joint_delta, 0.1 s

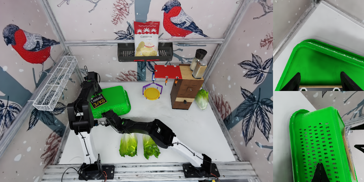R joints 63 155 122 11 15 -60, 360 318 62, 63 69 -36, 53 -5 85, 0. L joints 6 119 103 -42 -15 -25, 517 403 132, 46 32 -83, 56 -83 0, 69. Camera -130 67 884, 66 0 -75, -2 -100 -1

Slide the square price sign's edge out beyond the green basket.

R491531544475492498500 L500500499501499500501
